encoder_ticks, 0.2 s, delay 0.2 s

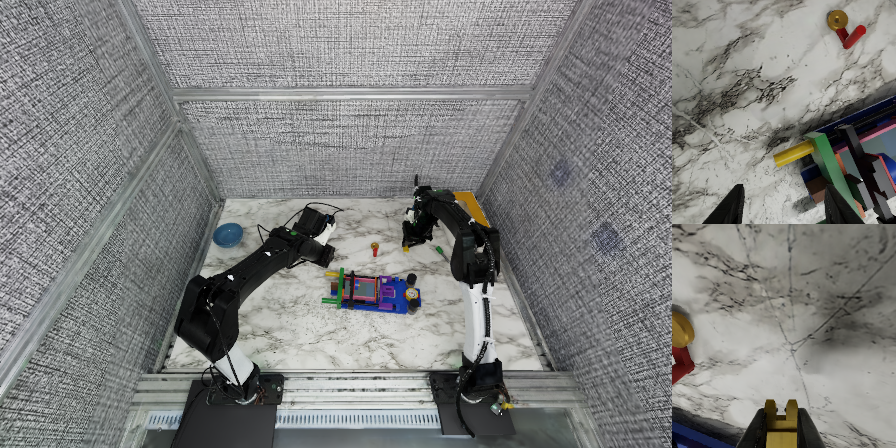R joints 6 138 120 -71 -17 6, 462 -205 51, -2 29 -96, -1 -96 -29, 19. L joints -29 94 73 -39 4 -3, 350 93 154, 40 -31 -86, -49 -87 9, 48. Camera -138 52 897, 64 0 -77, 0 -100 -1
2118,3615,3409,1236,1856,2119,19,1713,3116,2884,1600,2092,2015,48

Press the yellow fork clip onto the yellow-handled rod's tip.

2136,3575,3346,1296,1517,2590,15,1693,3168,2852,1968,2269,2381,40
